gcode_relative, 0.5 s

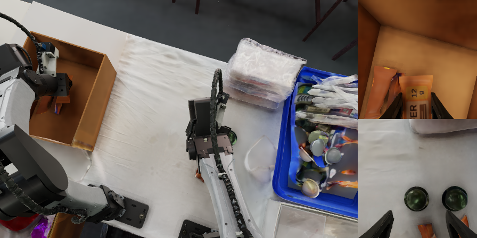R 314 -37 71, 42 -4 -91, -8 -100 1, 71. L 295 436 75, 39 12 -91, 32 -95 1, 37. Camera 150 3 775, 21 7 -97, 33 -95 0

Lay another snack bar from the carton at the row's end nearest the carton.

T1 G91 G1 X-2.5 Y-44.6 Z24.1 A3.5 B0.6 C-7.0 S71.9
T2 G91 G1 X-6.5 Y-18.7 Z75.9 A-0.2 B0.1 C-1.2 S32.3
